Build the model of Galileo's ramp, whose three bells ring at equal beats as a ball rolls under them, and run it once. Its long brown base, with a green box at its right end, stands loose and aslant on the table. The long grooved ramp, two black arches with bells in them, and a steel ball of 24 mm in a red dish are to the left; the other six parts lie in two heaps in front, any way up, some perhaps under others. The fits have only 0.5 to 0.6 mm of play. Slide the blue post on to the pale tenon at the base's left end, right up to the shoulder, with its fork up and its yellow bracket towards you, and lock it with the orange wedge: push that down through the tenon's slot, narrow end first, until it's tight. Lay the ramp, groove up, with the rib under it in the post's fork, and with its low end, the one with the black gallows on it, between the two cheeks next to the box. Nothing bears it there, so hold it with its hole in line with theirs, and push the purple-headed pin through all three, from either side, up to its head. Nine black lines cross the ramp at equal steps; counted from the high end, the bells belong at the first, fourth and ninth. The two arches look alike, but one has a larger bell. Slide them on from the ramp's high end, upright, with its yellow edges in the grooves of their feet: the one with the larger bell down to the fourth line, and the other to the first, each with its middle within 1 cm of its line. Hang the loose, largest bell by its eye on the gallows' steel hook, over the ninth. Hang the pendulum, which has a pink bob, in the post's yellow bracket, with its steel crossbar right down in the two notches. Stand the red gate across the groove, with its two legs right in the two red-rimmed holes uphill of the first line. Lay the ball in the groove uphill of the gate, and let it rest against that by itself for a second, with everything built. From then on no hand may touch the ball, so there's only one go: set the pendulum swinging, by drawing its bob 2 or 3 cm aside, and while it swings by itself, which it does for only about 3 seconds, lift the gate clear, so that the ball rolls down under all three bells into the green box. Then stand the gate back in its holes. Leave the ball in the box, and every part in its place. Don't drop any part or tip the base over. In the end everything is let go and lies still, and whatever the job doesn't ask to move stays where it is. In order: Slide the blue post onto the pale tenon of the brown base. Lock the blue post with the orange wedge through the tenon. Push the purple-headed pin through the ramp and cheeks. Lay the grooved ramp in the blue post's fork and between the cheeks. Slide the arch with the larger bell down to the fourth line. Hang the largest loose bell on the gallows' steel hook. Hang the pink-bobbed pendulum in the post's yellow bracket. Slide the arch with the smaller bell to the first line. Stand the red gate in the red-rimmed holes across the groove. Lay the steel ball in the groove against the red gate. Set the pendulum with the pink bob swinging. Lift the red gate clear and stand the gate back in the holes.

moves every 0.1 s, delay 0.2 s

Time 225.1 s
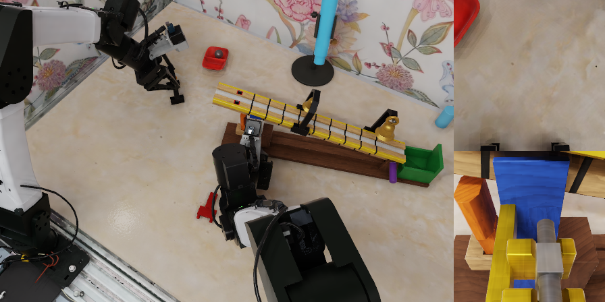C556 R512668366521541589597501477029 L467664414562577516526499404063

R502511497
R502511496
R502511496497501499490
R502511496497501499490
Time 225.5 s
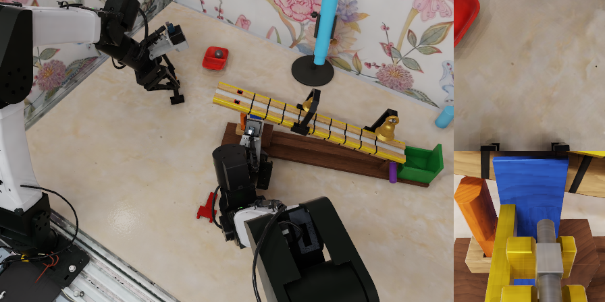C556 R512668367521540589597501476029 L467664414562577516526499404063

R502510496497501499490
R502510496497501499490
R502510496497501499490
R502510496497501499490
R502510496497500499490
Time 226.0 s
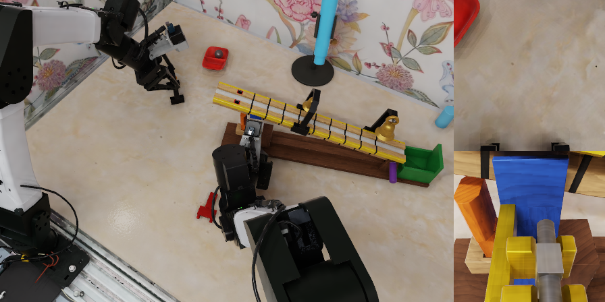C556 R512668367522539589597501476029 L467664414562577516526499404063

R502509496496500499490
R502509496496500499490
R502509496496500499490
R502509496496500499490
